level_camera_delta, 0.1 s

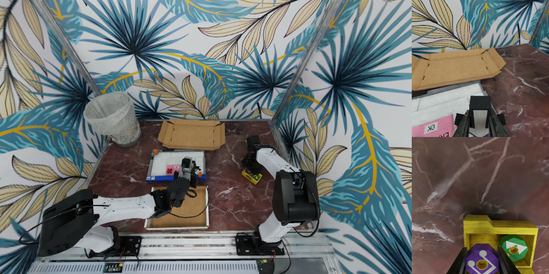R 254 751 377, 14 97 18, 73 2 -68, 34. L -56 638 334, 29 25 92, 96 0 -30, 20. Camera 798, 1 78 62, 100 -1 0

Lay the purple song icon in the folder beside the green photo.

R501510498497499500495 L499503500499500501495
